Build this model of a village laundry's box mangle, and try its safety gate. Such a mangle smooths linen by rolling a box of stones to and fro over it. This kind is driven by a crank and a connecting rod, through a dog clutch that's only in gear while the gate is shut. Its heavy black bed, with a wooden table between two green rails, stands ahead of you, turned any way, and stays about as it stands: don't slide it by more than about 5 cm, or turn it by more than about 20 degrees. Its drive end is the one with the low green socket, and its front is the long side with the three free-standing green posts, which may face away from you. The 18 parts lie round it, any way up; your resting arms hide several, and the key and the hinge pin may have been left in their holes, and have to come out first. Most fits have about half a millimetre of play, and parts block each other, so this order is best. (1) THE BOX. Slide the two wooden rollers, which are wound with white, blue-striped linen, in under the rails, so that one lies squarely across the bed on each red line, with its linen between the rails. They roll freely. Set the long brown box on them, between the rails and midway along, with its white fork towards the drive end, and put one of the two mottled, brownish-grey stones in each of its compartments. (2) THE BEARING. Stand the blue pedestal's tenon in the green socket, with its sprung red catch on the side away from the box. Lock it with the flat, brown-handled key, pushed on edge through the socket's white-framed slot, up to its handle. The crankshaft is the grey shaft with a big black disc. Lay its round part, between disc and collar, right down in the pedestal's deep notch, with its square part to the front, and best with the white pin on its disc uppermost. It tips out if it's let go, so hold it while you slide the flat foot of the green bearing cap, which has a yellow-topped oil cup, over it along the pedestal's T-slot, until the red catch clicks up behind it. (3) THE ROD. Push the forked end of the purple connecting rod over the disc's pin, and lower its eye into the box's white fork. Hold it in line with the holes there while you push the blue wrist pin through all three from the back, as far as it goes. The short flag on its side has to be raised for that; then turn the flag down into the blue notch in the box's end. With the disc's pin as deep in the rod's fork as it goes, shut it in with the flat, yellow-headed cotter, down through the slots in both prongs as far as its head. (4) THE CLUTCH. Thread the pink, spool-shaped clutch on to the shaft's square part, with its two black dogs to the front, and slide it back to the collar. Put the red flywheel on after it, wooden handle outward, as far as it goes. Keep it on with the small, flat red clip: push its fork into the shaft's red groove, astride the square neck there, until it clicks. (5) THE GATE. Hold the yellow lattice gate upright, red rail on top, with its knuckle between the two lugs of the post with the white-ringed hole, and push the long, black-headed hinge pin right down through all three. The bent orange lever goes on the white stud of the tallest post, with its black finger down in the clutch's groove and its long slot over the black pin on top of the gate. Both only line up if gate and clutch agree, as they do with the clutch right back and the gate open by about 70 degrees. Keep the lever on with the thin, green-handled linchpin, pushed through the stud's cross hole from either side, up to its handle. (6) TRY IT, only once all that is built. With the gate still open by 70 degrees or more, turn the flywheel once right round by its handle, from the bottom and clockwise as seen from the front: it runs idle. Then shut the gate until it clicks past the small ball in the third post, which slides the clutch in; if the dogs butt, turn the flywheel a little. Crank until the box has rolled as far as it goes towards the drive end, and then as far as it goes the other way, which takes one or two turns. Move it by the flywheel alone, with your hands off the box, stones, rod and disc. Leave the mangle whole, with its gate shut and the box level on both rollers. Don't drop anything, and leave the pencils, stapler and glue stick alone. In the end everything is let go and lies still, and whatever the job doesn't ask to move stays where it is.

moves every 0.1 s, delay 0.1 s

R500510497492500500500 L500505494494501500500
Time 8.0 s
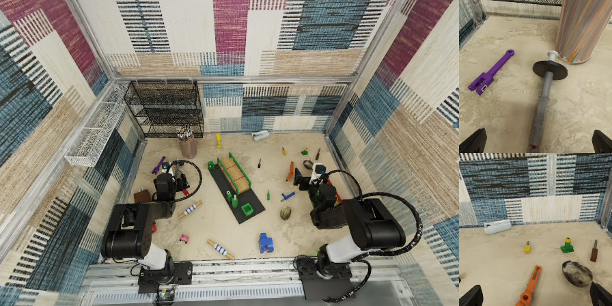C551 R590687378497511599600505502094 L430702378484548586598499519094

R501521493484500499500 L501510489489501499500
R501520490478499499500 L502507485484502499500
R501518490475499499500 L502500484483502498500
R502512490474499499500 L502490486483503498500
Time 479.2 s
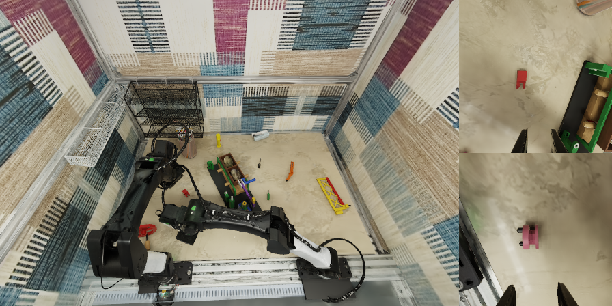C551 R458698310476597506529501596038 L445677359504592539566468568020

R491518494
R491516496
R491515496
R491515496
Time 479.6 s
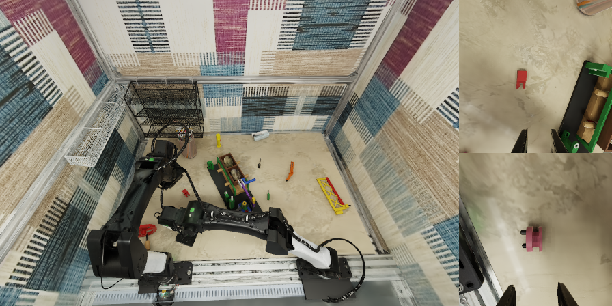C551 R458699310476597506528501596038 L445677359504592539566468568020

R492516496
R493515496
R495509497
R497503499
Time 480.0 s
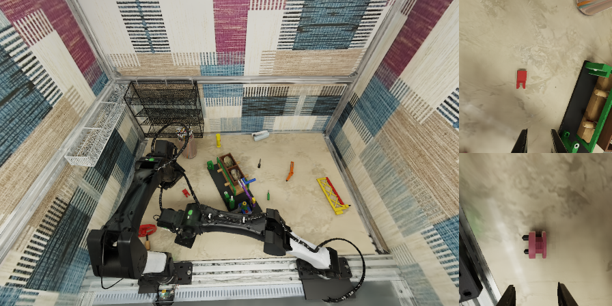C551 R457703308477597506527501596038 L445677359504592539566468568020

R498498500
R499498501
R501498501
R501498500
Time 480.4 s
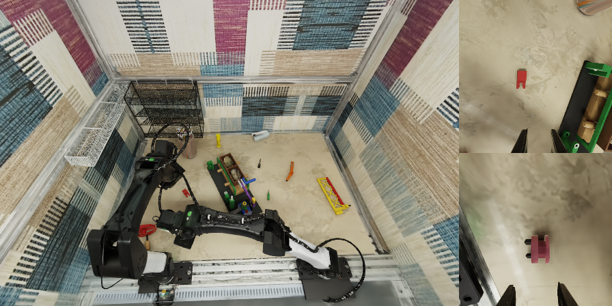C551 R456703308476597506527501596038 L445677359504592539566468568020

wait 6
R497505504500501501500
R494511507501501502500
R492517508
R493523508
R495521506
R497524505
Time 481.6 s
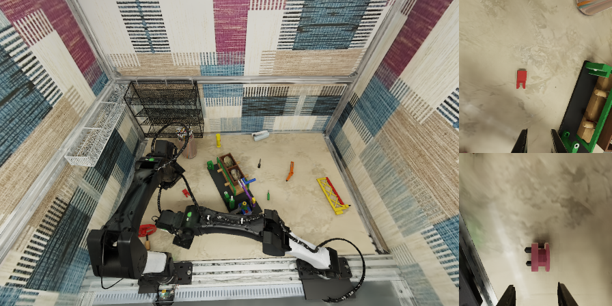C551 R454704309473596507527501596038 L445677359504592539566468568020

R498524505
R499524505
R499522505
R500522505499500497500
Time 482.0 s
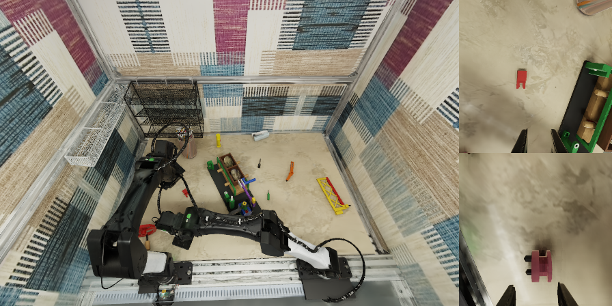C551 R453708309472596507527501596038 L445677359504592539566468568020

R501522504499500497500
R501522504499500497500
R501516504
R500512504
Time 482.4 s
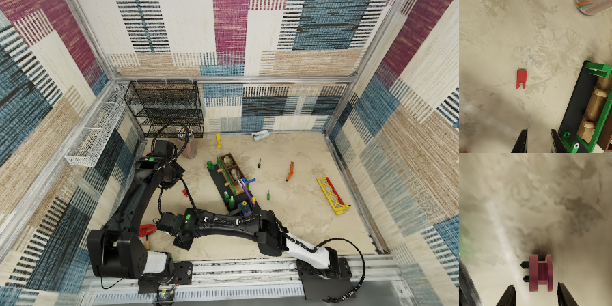C551 R453711309474596507527500596038 L445677359504592539566468568020

R500511503
R501512503
R501512503
R501512503
R501511503
R502508501
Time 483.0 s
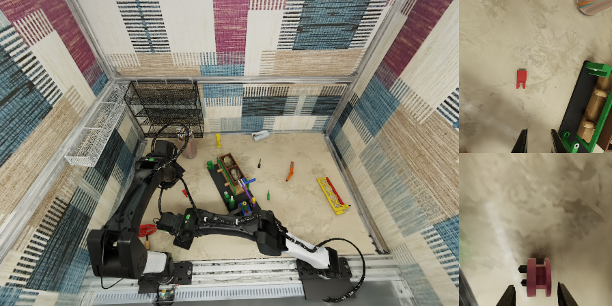C551 R453713310475596507527500596038 L445677359504592539566468568020

R501504500
hold
hold
hold
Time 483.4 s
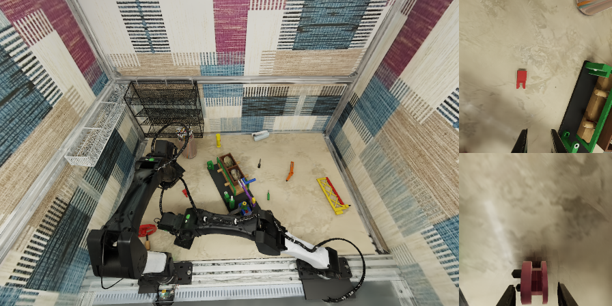C551 R453714311476597507527500596038 L445677359504592539566468568020

R500499499500500500462
R500499499500500500462
R500499500500500500481
R500499500500500500480
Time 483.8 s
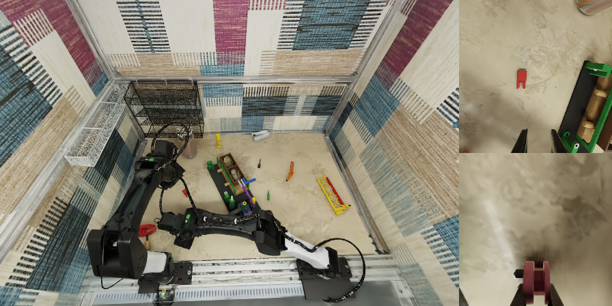C551 R453714311476597507527500596020 L445677359504592539566468568020

R500499500500500500480
R504493499
R507488499500500499490
R509482497
R511475495
R512469495
R510463497500500501490
R506464498
R502465498501500504490
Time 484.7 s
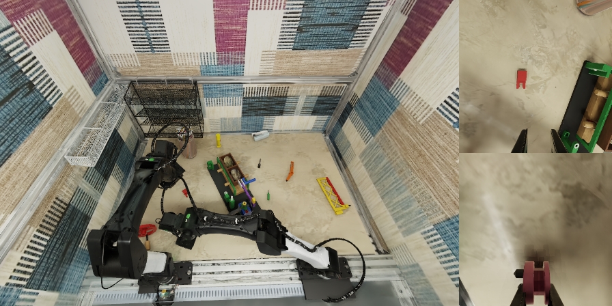C551 R456712310479598506527500596020 L445677359504592539566468568020

R500469498501500504490
R500474498501500504490
R499474498501500504490
R499475498501500504490
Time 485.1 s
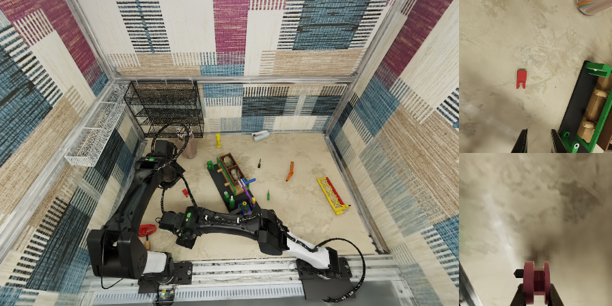C551 R456711310479598506527500596020 L445677359504592539566468568020

R499477498501500504490
R498483498500500503490
R499492498
hold
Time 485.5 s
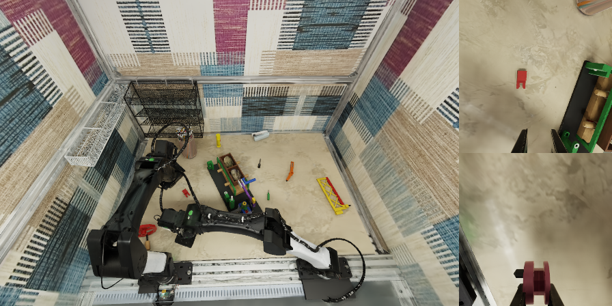C551 R456703310475596507527500596020 L445677359504592539566468568020

R501505500
R501505500
R500505500
R500505500
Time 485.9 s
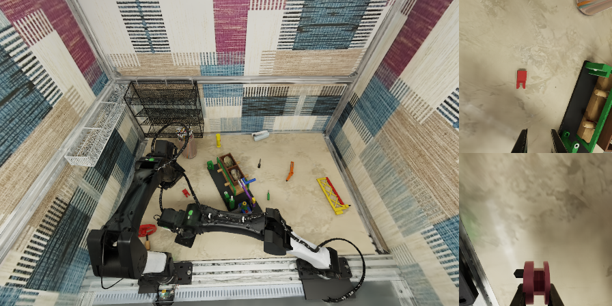C551 R456704310475597507527500596020 L445677359504592539566468568020

R499505500
R500505500
R500505500
R500504500
R500504500
R493499503500499508490 L499500500500500500537
R487494507500498516490 L500500500500500500537
R487486509500498523490 L500500500500501500520
R481468513501498530490
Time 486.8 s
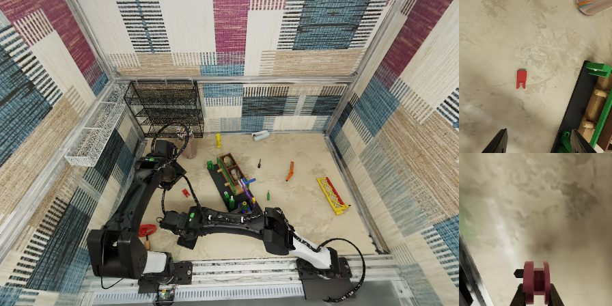C551 R458710308474596504526503597020 L445677359504592539566468568057

R491458513500499530490
R504459511499500526490
R519468507497500520490
R514475504498500515490
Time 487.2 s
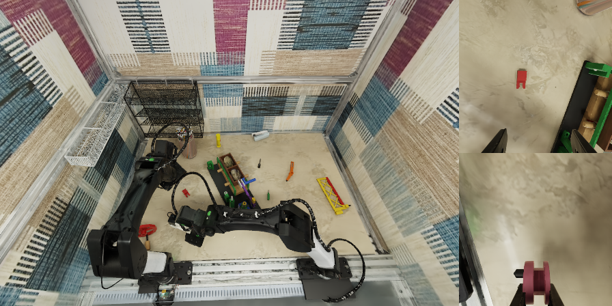C551 R464704310456590502526510596020 L445677359504592539566468568057

R517477500497501512490
R521477496496501510490
R532478492494502508490
R523478494495502507490
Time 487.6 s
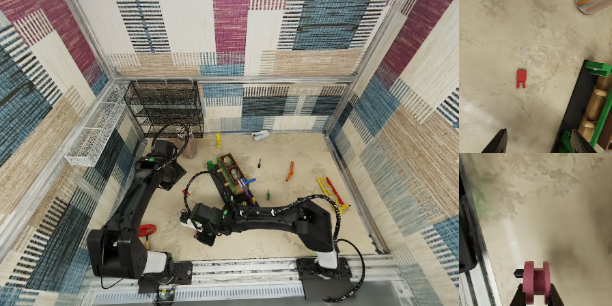C551 R473702308452588498526516595020 L445677359505592539567468567057

R522475494494504509490
R524475492493504510490
R534475487491505509490
R521476492494504509490
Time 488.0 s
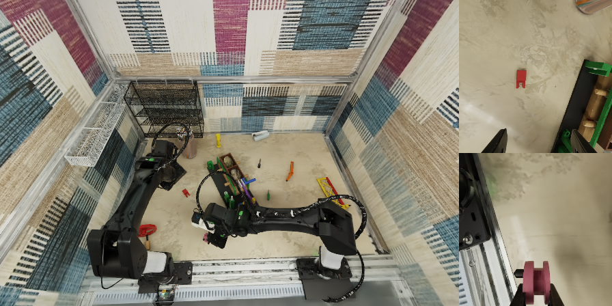C551 R484698305449586494529523593020 L445677359505592539567468567057

R518473493494504512490
R521474492494504514490
R529475491493504514490
R520462501495506520490
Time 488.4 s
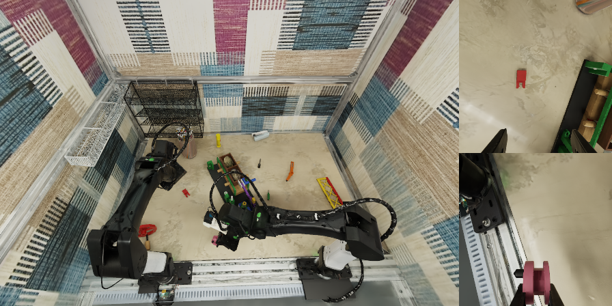C551 R493693301442581491530531590020 L445677359505592539567468567057

R507453511498507525490
R496451522501507526490
R489452526504507525490
R486457525504506521490
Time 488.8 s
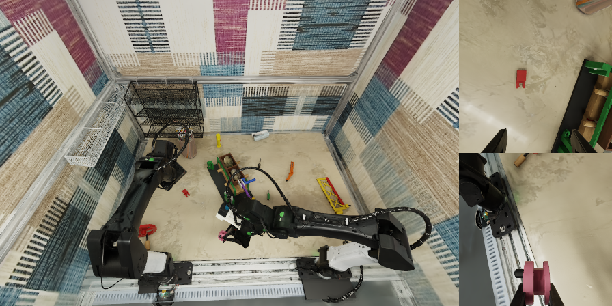C551 R495681306426567496530538587020 L445677359505592539567468567057

R487458525505505520490
R488455527506505520490
R489452528507505520490
R489446528508505522490
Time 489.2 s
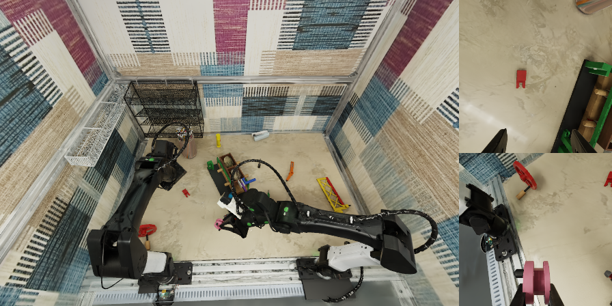C551 R493673313418557503530539587020 L445677359505592539567468567057

R490441528509505523490
R490439527510505522490
R493435528511505523490
R495434528511505523490
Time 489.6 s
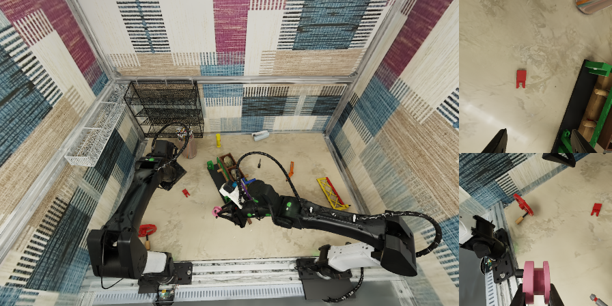C551 R490664321411545510529539587020 L445677359505592539567468567057

R498434528511505523490
R500432527512506523490
R503430525513505523490
R505429524513505522490
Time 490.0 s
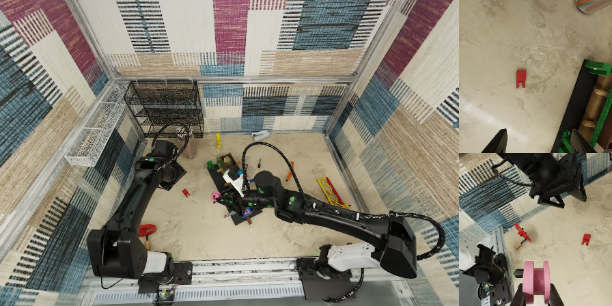C551 R490652329406530518529537588020 L445677359505592539567468567057

R509428524514506522490
R511428523514506522490
R513430521515505522490
R515430519515505522490
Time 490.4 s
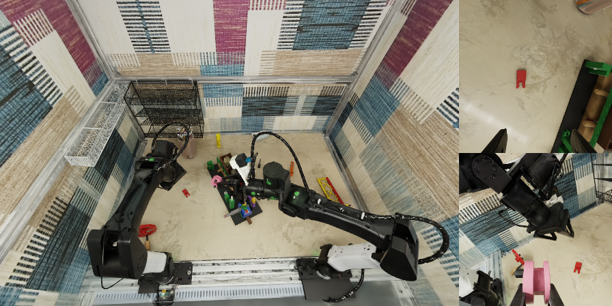C551 R492639337405514526529533590020 L445677359505592539567468567057

R518429517516505521490
R519429515516505521490
R523427513517506521490
R525427511517506521490
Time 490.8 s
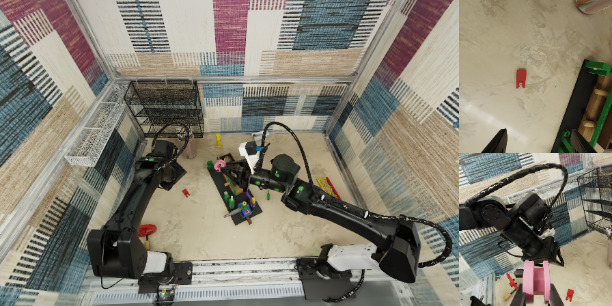C551 R495626344405498532530528591020 L445677359505592539567468567057

R527430509517505520490
R529430507517505519490 L507499508503501498500
R530431505518506519490 L513497517507502495500
R527439501516505517490 L516497520508502494500
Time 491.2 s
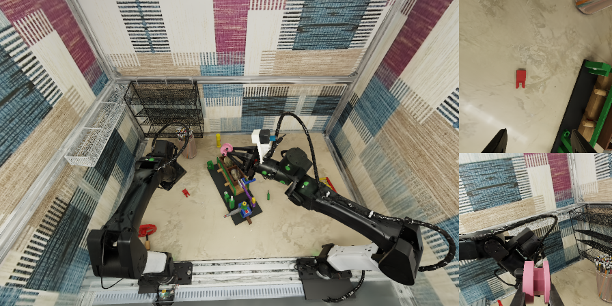C551 R500614348408484536532522592020 L445676360505592540567467567057

R529440498517505517490 L523496528511504491500
R532441498517505516490 L530497533513505489500
R531444498516505515490 L530498533513506489500
R535442495518506515490 L533499532513507488500
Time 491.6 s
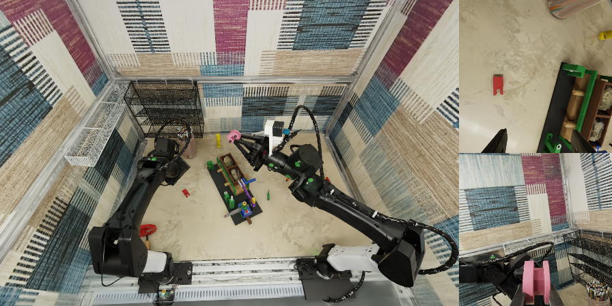C551 R507601351413468538535514593020 L451675368514586550566454559057

R537441492519506516490 L535498532514507487500
R536444492519506515490 L535497530513507487500
R538449493520508514490 L540495530514509486500
R539454495521510513490 L543493531515510485500
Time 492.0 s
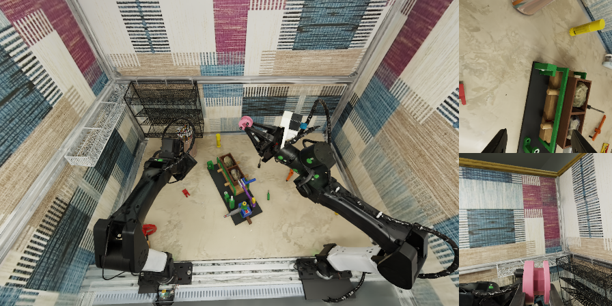C551 R515589352419454537539506592020 L460674376527577558564441549057

R534464495518509510490 L537494525513509488500
R529482503516511506490 L539492522513510487500
R524501510515512502490 L542489522514511486500
R518507511511511501490 L536490518512509488500
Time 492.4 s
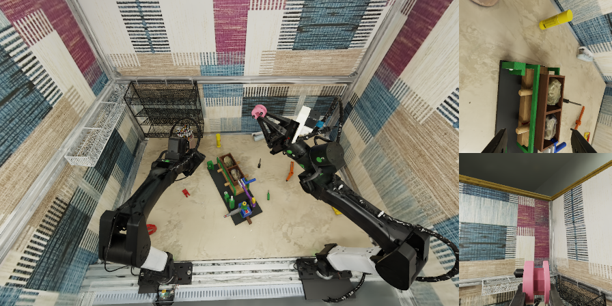C551 R523583354426444537547496588020 L470673382540567563561429536057

R510522515506510497490 L535491515511509488500
R504529517503509496490 L532490512511509489500
R504536520501509494490 L535490511512510488500
R504528518501508495490 L529492508509509490500
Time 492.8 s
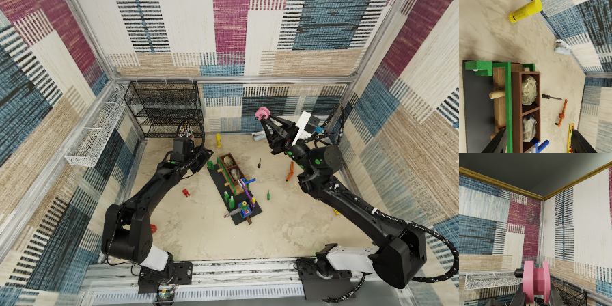C551 R525592359426447542553492584020 L479671385551557565556421525057

R504529517501508495490 L529492506509510490500
R505530514502507495490 L531489505510510490500
R506538517501508494490 L535489504511512489500
R507542518500509493490 L538489501512513489500
